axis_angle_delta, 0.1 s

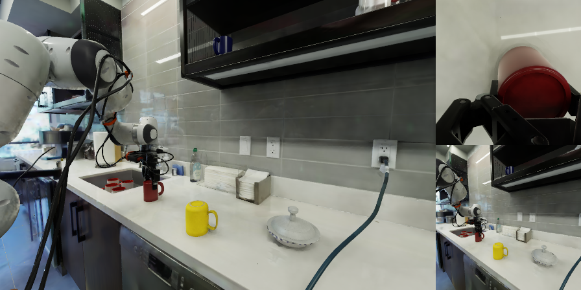R 516 403 65, -1 0 -100, 1 100 0, 70. Camera 109 -429 359, 73 67 -9, 68 -74 0

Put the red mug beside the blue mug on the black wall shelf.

position: 0.0 0.0 0.6; rotation: 0.11 -0.12 -0.99 2.3; gripper: 3.0
